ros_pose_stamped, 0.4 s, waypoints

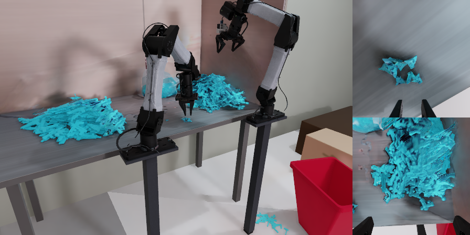R 272 -258 312, 44 -1 -90, -1 -100 0, 95. L 174 30 49, -3 -7 -100, -61 -79 8, 23. Camera -767 620 505, 80 -45 -40, -49 -87 0
right_pose: {position: {x: 0.2723, y: -0.2575, z: 0.3117}, orientation: {x: 0.974, y: -0.007, z: 0.227, w: 0.001}}
right_gripper: {position: 0.0946}
left_pose: {position: {x: 0.1739, y: 0.0300, z: 0.0488}, orientation: {x: 0.947, y: -0.320, z: -0.004, w: 0.041}}
left_gripper: {position: 0.0234}

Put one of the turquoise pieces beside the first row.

left_pose: {position: {x: 0.1799, y: 0.0225, z: 0.0172}, orientation: {x: 0.960, y: -0.276, z: -0.018, w: 0.044}}
left_gripper: {position: 0.0228}
